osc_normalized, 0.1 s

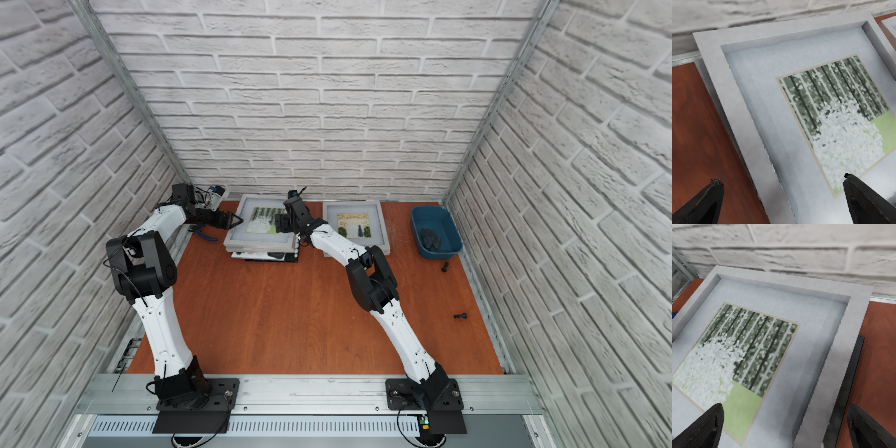R 545 119 105, 68 46 -57, 38 -89 -26, 87. L 555 340 96, 52 -50 -69, -47 -84 25, 83. Camera -45 -57 802, 63 -1 -78, 0 -100 1

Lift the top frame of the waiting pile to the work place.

[-0.003, 0.000, -0.008, 0.004, -0.004, 0.000, -0.83, -0.004, -0.001, -0.014, 0.000, 0.000, 0.000, -0.75]
